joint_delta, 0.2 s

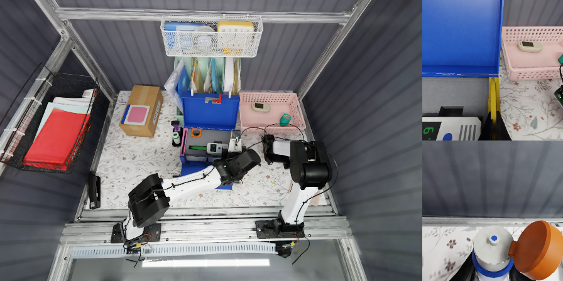R joints 0 119 59 -41 76 101, 302 -465 48, -3 -97 -25, -100 3 1, 34. L joints -65 119 92 -16 -50 -37, 342 -116 160, 89 -9 -44, -9 -100 3, 5. Camera 1 1 850, 46 -2 -89, -3 -100 1

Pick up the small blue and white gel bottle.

R500500500500500500466 L499532488522502496495
